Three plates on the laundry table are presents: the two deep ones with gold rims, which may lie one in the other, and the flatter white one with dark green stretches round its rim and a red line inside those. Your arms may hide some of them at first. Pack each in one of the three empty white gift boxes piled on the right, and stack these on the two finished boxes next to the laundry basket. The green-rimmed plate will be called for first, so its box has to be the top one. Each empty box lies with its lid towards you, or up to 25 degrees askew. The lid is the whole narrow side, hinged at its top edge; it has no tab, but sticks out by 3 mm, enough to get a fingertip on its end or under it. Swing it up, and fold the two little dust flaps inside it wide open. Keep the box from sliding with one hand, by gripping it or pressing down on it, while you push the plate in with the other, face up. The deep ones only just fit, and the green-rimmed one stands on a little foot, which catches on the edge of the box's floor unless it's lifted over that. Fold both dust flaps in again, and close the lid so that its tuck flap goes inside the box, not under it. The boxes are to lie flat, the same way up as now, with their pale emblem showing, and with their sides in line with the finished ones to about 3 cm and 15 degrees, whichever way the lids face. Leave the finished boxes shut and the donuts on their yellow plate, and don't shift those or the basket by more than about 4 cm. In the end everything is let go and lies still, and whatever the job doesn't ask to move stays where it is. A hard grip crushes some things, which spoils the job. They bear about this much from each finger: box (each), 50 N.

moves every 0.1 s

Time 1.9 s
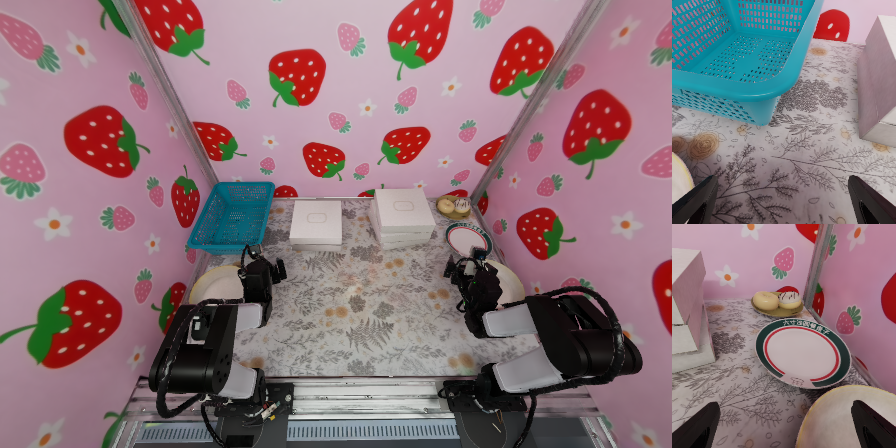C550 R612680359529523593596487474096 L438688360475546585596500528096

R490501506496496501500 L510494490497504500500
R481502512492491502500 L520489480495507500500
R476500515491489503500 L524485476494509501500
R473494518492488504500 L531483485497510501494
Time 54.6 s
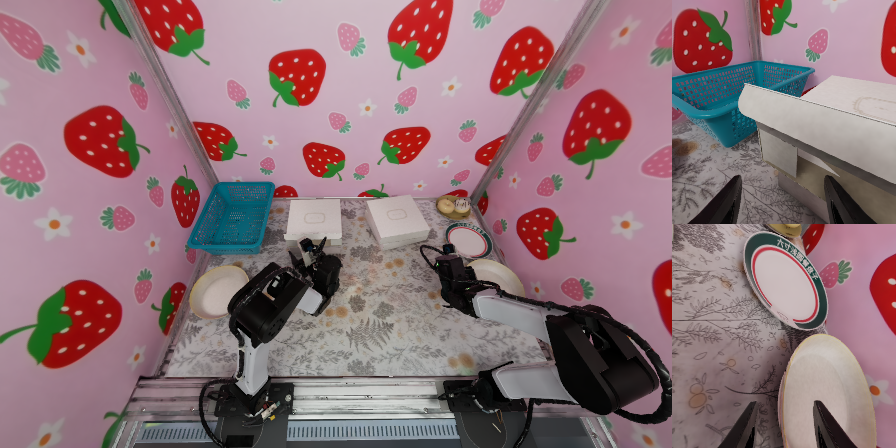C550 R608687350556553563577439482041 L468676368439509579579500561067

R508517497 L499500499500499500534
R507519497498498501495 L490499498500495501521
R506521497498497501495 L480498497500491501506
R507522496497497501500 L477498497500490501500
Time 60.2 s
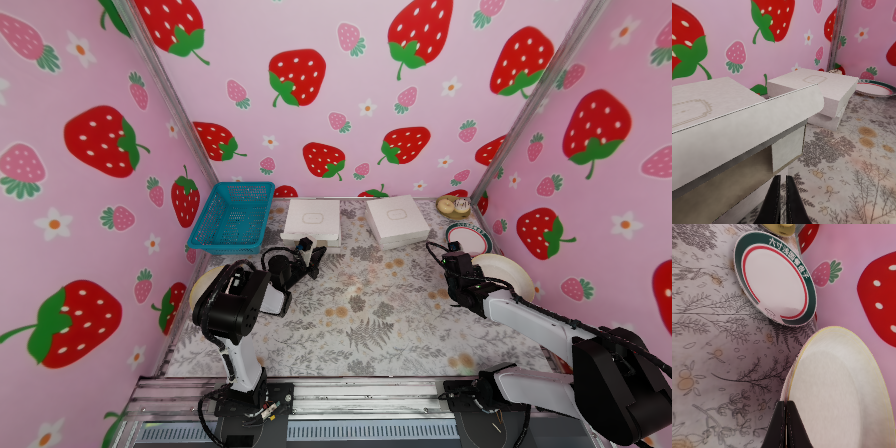C550 R610680347556556561577438486004 L492675367566510574575499433005

L509503511
L508502509
L505503508
L503504506
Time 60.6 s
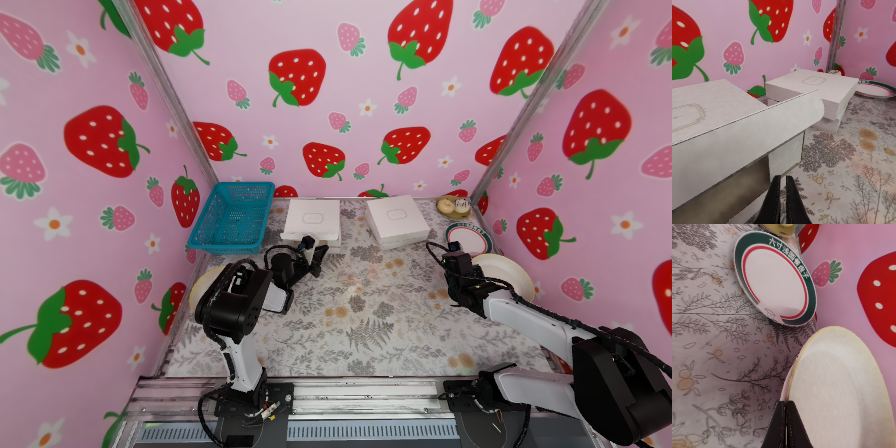C550 R610680347556556561577438486004 L494675368567510574574499433005

L503504506
L503504506
L503503506
L502502504
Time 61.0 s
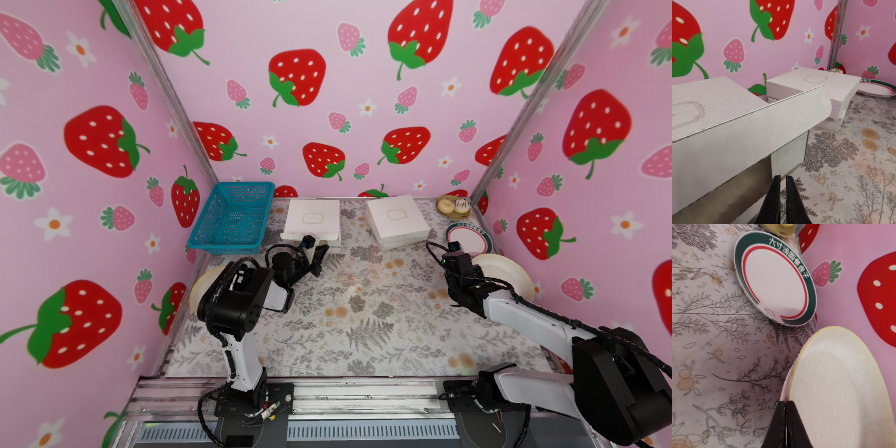C550 R610680347556556561577438486004 L494676370567510574574498433005

L502500501
hold
hold
hold
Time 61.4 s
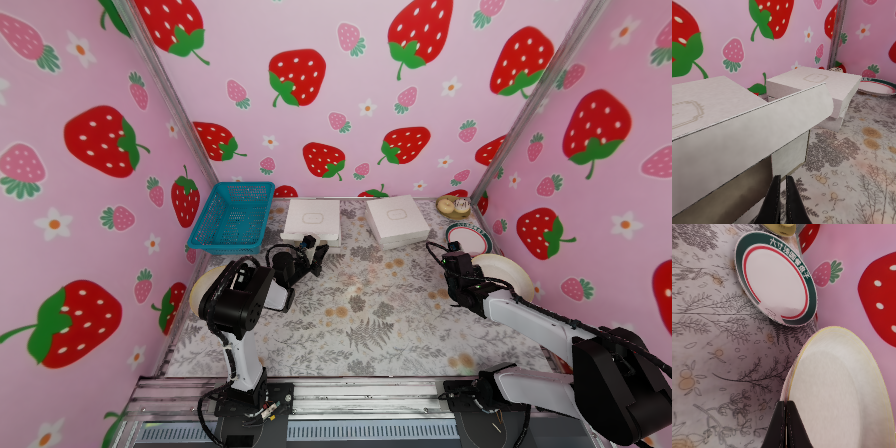C550 R610680347556556561577438486004 L494676370567510574574499433005

L501498500
hold
L500499500501500500519
L500499500501500500519
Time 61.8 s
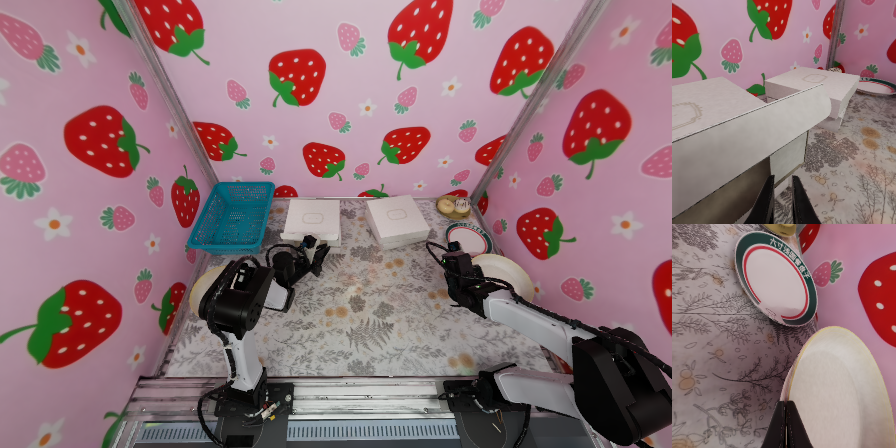C550 R610680347556556561577438486004 L494676370567510573574500432018

L500499500501500500511
hold
hold
hold
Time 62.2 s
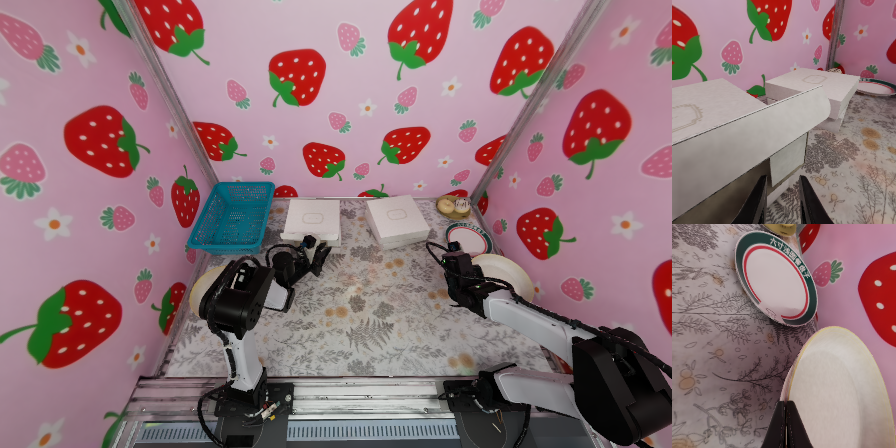C550 R610680347556556561577438486004 L494676370567509573574500432024

L500500500500500500520
L500500500500500500520
L500500500500500500511
hold
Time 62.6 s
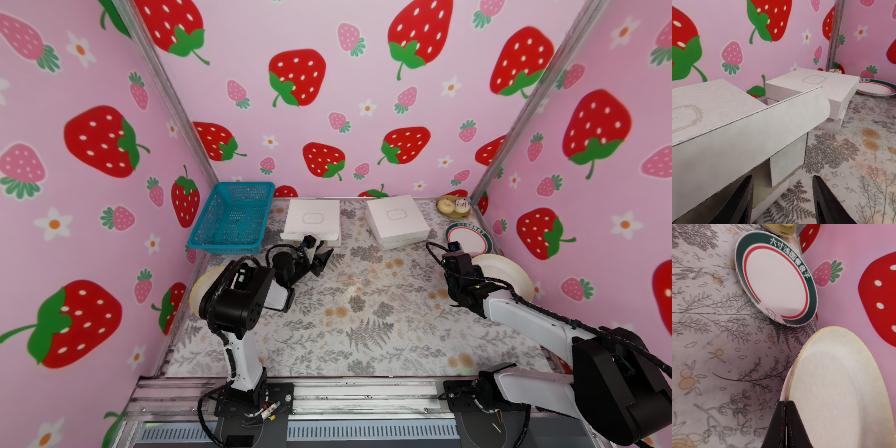C550 R610680347556556561577438486004 L494676370567509573574500432044

hold
hold
L499500500500500500521
L500500500500500500521
L502501501500500500511
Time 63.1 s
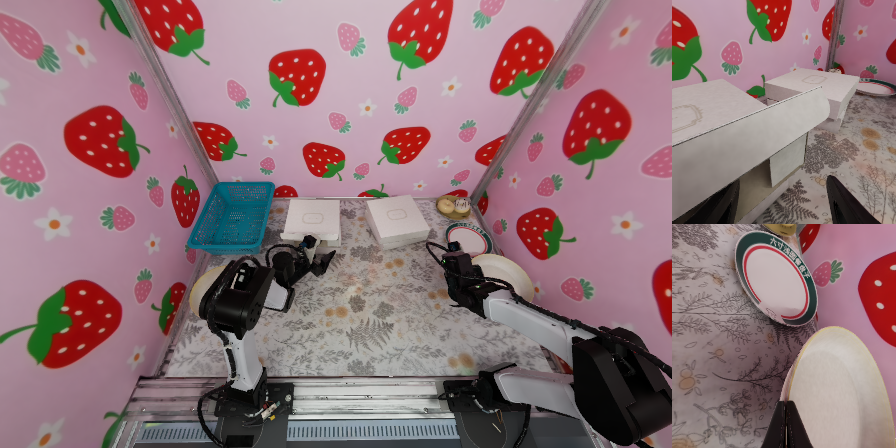C550 R609680347556556561577438486004 L495676370567509573574500432064

L504502501
L510502501
L514500502
L510499503
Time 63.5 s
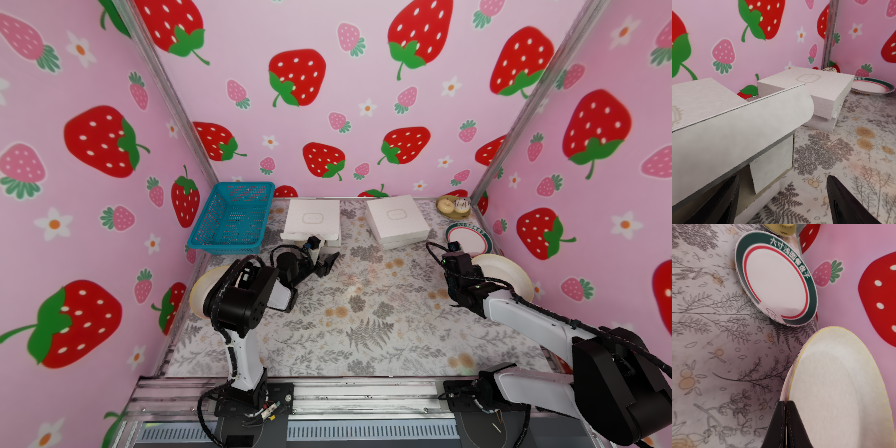C550 R609680347556556561577438486004 L499677369569510572572500430064

L507498504500498500494
L505499505500497500494
L505498504500497499490
L506499501499498499494
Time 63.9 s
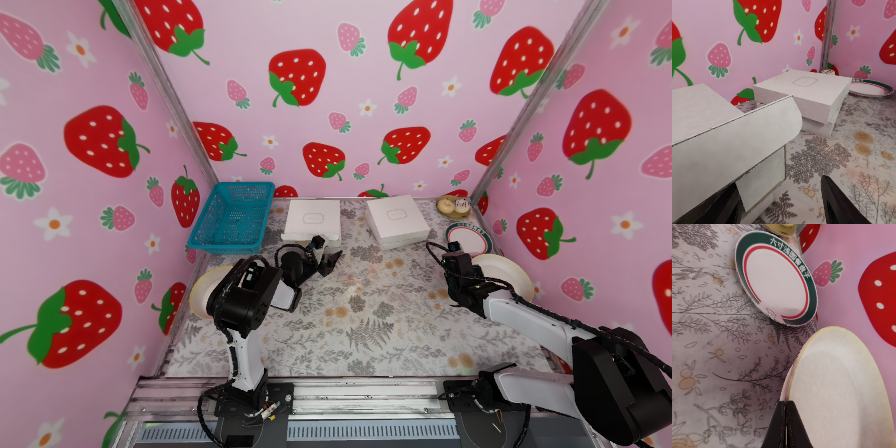C550 R609680347556556561577438486004 L501676370569509572572501430055

L502499499499498499491
L500498498499498500493
L499498496499498500490
L499498493499498499493
